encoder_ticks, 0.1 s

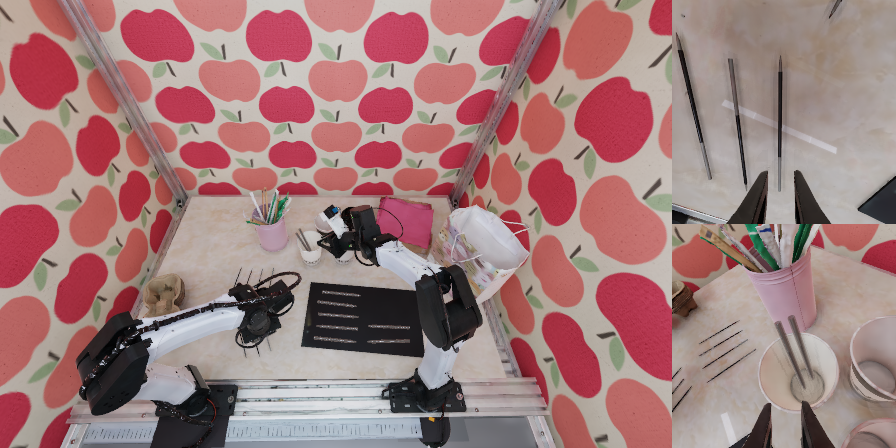R joints 24 103 71 -6 -34 -6, 410 -22 153, 37 77 -52, 79 -56 -27, 19. L joints -49 82 48 -55 -6 -75, 165 145 42, 10 5 -99, 43 -90 -1, 18. Camera -114 -48 890, 63 -2 -78, -1 -100 1
2320,3221,2858,1974,1664,1983,19,1493,2984,2597,1427,1984,1194,18

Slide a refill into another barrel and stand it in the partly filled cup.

2278,3062,2786,1739,1737,2266,20,1493,2984,2597,1427,1984,1194,19
